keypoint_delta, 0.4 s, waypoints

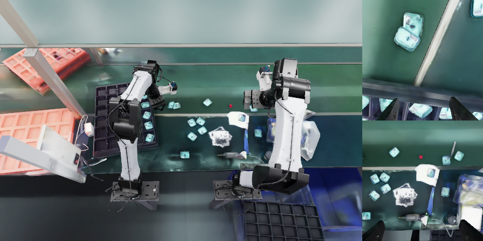R 302 624 431, -1 90 44, 100 1 1, 95. L -105 825 556, 17 98 4, 39 -3 -92, 65. Camera 929, 1 87 49, 100 -1 0

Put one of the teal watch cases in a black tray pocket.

L498528540523489498585479502
